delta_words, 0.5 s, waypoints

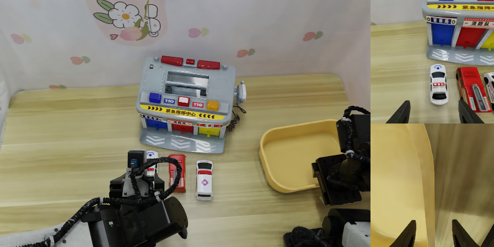R 323 709 220, -3 99 13, 16 13 -98, 46. L -98 649 219, -3 58 82, 100 5 0, 61. Camera 752, 0 88 48, 100 0 0

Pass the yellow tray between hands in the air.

R right 1 near 1 ccw 1 close 46 L right 7 up 14 near 1 tipaway 1 tipright 3 close 1
